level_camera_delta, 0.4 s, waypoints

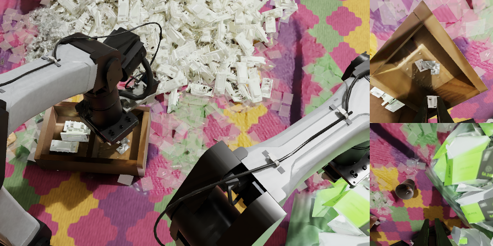R 225 688 279, -2 100 -1, 62 0 -78, 9. L -140 795 394, -1 100 -3, 71 -1 -70, 13. Camera 870, 0 88 47, 100 0 0

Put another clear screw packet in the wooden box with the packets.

R501499501500500499499 L499507499501501501487
